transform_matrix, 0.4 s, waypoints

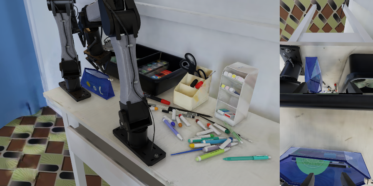R 103 152 111, 23 16 -96, 17 -98 -12, 40. L 121 392 148, 2 -31 -95, 99 11 -1, 60. Camera -363 -685 530, 55 67 -50, 77 -63 0
right matrix: 0.958 0.172 0.228 0.103 0.139 -0.978 0.155 0.152 0.250 -0.117 -0.961 0.111; gripper: 0.040
left matrix: -0.103 0.994 0.025 0.121 0.944 0.105 -0.313 0.392 -0.314 -0.009 -0.949 0.148; gripper: 0.060

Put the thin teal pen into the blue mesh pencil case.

right matrix: 0.964 0.123 0.234 0.155 0.115 -0.992 0.050 -0.005 0.238 -0.021 -0.971 0.136; gripper: 0.041
left matrix: -0.100 0.995 0.025 0.120 0.944 0.103 -0.312 0.392 -0.313 -0.008 -0.950 0.147
